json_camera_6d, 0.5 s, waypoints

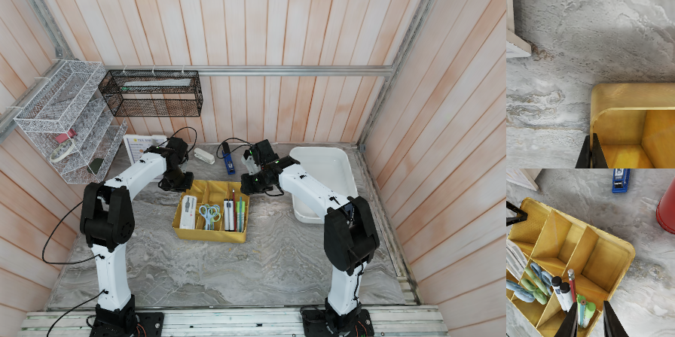R -24 70 886, -47 30 83, 86 -7 51, 24. L -264 81 977, 3 48 88, 100 5 -6, 3. Camera 878, 0 -64 -77
{"right": {"position": [-0.024, 0.070, 0.886], "rotation": [-0.209, -0.952, 0.223, 0.856, -0.069, 0.512], "gripper": 0.024}, "left": {"position": [-0.264, 0.081, 0.977], "rotation": [0.074, -0.878, 0.473, 0.997, 0.052, -0.058], "gripper": 0.003}}

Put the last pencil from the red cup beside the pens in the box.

{"right": {"position": [-0.017, 0.032, 0.900], "rotation": [-0.089, -0.994, -0.063, 0.977, -0.100, 0.187], "gripper": 0.033}, "left": {"position": [-0.265, 0.088, 0.976], "rotation": [0.086, -0.867, 0.492, 0.996, 0.068, -0.054], "gripper": 0.000}}
